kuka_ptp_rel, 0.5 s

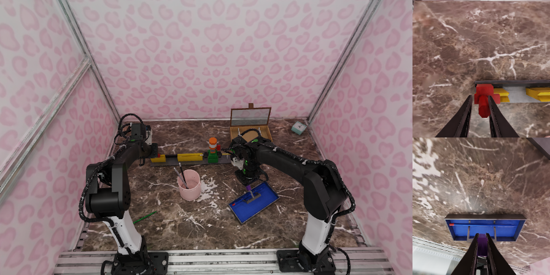R joints 34 108 84 -69 0 5, 278 -116 89, -6 -2 -100, 48 -88 -1, 14. L joints 4 106 72 -24 2 2, 454 325 85, 52 -1 -85, 1 -100 2, 29. Camera -117 58 883, 63 0 -77, -1 -100 -1

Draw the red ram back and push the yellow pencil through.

R: PTP_REL {A1 0.09, A2 0.02, A3 0.01, A4 0.10, A5 0.10, A6 0.28}
R: GRIP(0.0)
L: PTP_REL {A1 -0.07, A2 -0.12, A3 -0.16, A4 0.04, A5 -0.04, A6 -0.06}
L: GRIP(27.9)
